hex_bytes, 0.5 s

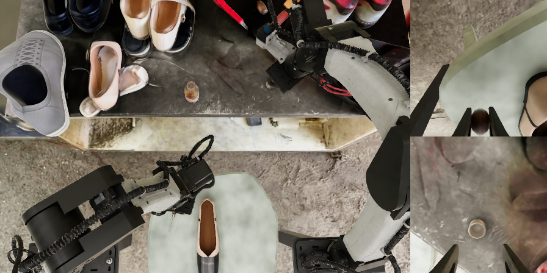R 188 693 326, -17 97 19, 74 0 67, 50. L -74 859 19, -1 99 -12, 97 -2 -24, 20. Camera 1251, 1 97 24, 100 -1 0

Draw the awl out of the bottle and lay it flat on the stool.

7FC8028018008008007967FC7FA80280D8137FCE79
